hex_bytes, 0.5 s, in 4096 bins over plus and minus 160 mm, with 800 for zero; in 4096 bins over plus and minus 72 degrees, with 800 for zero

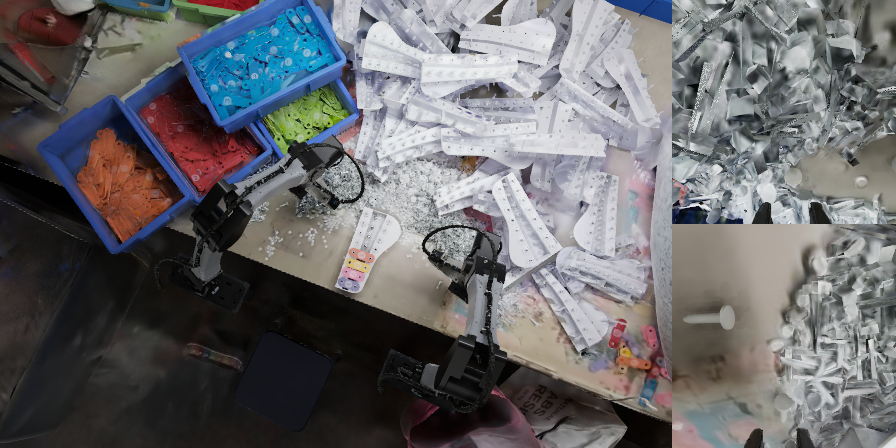R 336 1364 89, 8 100 -6, 60 0 80, 18. L -91 1366 365, -14 98 11, -63 -1 -78, 20. Camera 1408, 0 98 18, 100 0 0

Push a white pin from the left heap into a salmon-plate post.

80481E8467FD802800CBF7F67F883780E7FF7FECA8
